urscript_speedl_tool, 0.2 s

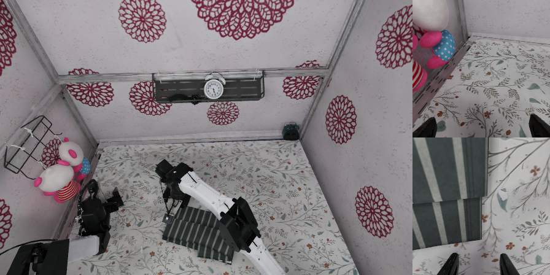R -140 828 413, -18 98 6, -94 -19 28, 41. L -437 784 434, -35 31 89, 93 1 36, 92. Camera 887, -1 72 69, 100 2 0

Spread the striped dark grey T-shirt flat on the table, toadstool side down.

speedl(in_tool([0.002, -0.005, 0.001, 0.01, 0.00, 0.01]), a=5) # right
rq_move(145) # right
speedl(in_tool([0.000, 0.000, 0.000, 0.00, 0.00, 0.00]), a=5) # left
rq_move(0) # left
